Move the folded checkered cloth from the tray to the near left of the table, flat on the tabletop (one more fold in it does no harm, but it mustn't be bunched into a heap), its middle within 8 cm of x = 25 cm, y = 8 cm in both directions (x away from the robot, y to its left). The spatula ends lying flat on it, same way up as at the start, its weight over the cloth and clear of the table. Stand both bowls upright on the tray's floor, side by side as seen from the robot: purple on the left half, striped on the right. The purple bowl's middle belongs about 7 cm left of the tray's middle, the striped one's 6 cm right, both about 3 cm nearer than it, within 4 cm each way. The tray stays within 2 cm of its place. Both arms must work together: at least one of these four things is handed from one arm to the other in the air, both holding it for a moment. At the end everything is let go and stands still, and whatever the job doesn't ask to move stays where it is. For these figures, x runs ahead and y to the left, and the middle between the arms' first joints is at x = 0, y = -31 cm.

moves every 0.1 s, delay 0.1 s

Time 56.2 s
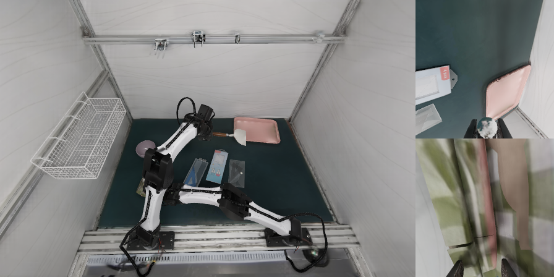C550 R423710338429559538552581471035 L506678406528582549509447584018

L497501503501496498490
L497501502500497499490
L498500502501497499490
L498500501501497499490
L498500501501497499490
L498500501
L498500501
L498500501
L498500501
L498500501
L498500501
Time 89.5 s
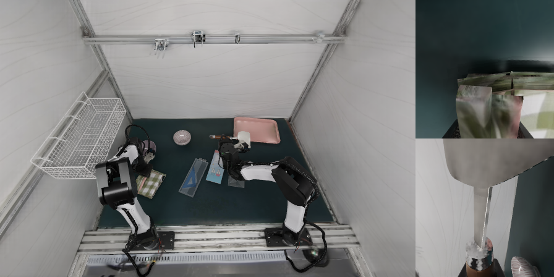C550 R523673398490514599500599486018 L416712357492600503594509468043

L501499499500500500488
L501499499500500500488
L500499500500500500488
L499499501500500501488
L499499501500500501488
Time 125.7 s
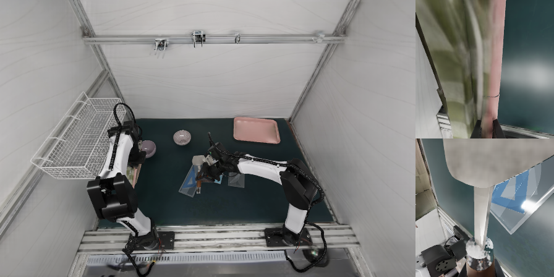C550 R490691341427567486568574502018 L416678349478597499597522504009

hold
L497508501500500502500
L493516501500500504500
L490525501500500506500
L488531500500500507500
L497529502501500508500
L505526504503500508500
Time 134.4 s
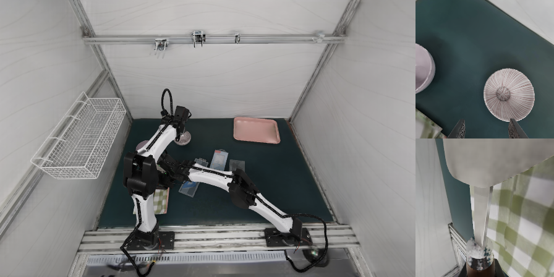C550 R433701336426566486566575502018 L454675405466575556579491561040

R489521495 L501509508
R489521494 L501509507
R492519495 L501509507
R495518496 L501509507
R496516496 L501509507
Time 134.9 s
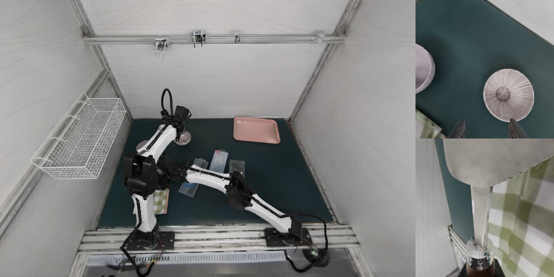C550 R431703335426566486567574502018 L454675405466575556579491561040

R496515497 L501509507
R496514497 L501508507
R495514497 L501505505
R495514497 L501501503
R495514497 L500499502
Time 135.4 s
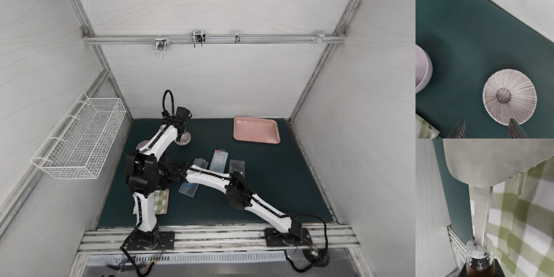C550 R431703335427566486567574502018 L454678406465575556579491561040

R496515497
R496515497
R496515497
R496515497
R496515497
R494520497502501499490 L501508506503500499500
R493522498 L502517511505501499500
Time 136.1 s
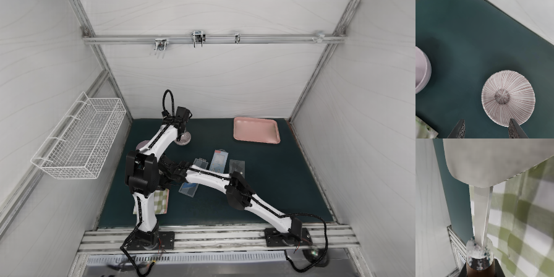C550 R431703335427567486567574502018 L454677407465575557579490561040

R494522498 L501540513504501499500
R495521500 L499559513
R496521500 L495565515
R496524500 L492562516499502500500
R498527499 L489545515499501500500
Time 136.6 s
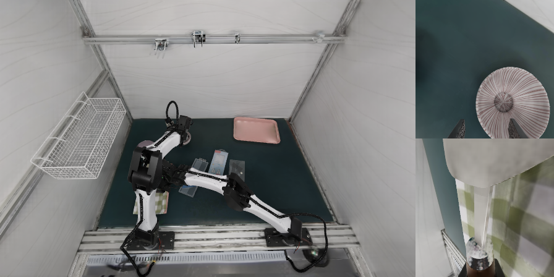C550 R429709334427567487567574503018 L454697411465574558579490561040

R499529498500500499490 L486533513498501500500
R499523498 L491519508
R498516499 L496511504
R499511498 L500505502499503498500
R499511498 L501503501499503498500
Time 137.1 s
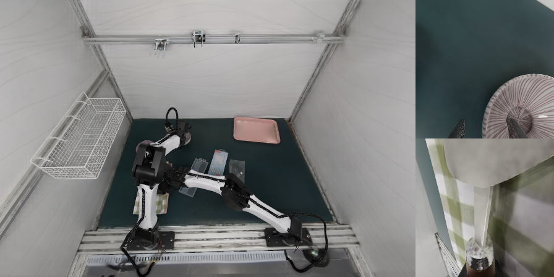C550 R429714334427567487567574503018 L450705414463574557578491562040

R500511498 L501504500499502498500
R500511498 L500504499499502499500
R500511498 L500504499
R500511498 L500505499498502499500
R500511498 L500505498498502499500
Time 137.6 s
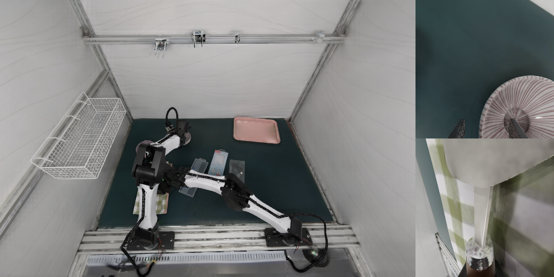C550 R429714334427567487567574503018 L451704415464573558578490562040

R500511498 L500505498498502499500
R501511498 L500505498498502499500
R501511498 L500505498498502499500
R501511498 L500505498498502499500
R501511498 L500505498498502499500
R501511498 L499505498
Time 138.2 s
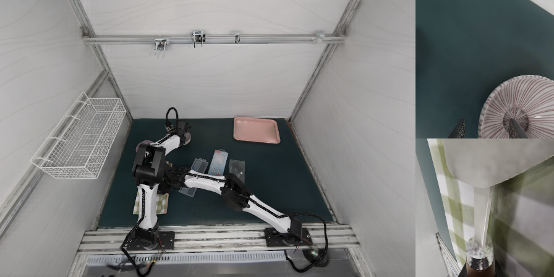C550 R429714334426567487567574503018 L451704415465574558579490561040

R501511498 L498504498
R501511498 L498504498
R501511498 L499504497
R501511498 L499504497
R501511498499500498514 L498507498
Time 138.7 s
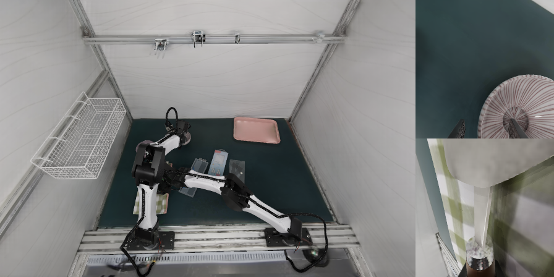C550 R429714334426567487567574503018 L451705415465574558579490560040

R501511498500500498514 L498509498
R501500499500500499511 L497512497
R503494499500500498500 L496515495
R504484500500500503500 L496514495
R504474500501500507500 L497510497
